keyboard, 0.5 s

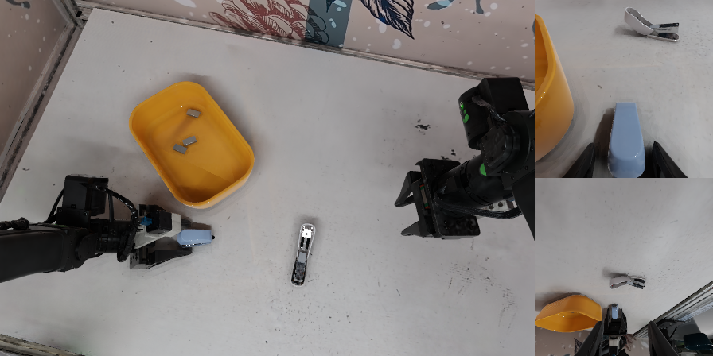R 204 581 162, -33 94 -4, 9 -1 -100, 41. L -150 747 169, 86 50 9, 10 2 -100, 53. Camera 760, 0 93 36, 100 0 0

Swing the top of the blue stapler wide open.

L> x43
